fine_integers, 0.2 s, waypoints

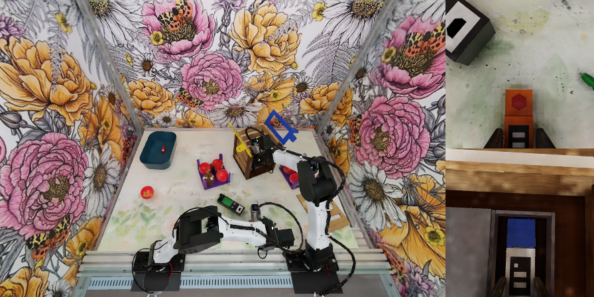R 487 -131 26, 47 19 -86, 41 -91 2, 24. L 122 -83 18, 49 3 -87, 9 -100 1, 29. Camera -138 63 879, 64 -1 -77, 0 -100 1
48706,-13147,2569,-28828,-6199,-7935,2357,12155,-8292,1834,-30247,-1347,-7962,2943

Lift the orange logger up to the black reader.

48613,-13164,2272,-28911,-6182,-7912,1751,12057,-8162,1616,-30256,-1209,-7966,1870
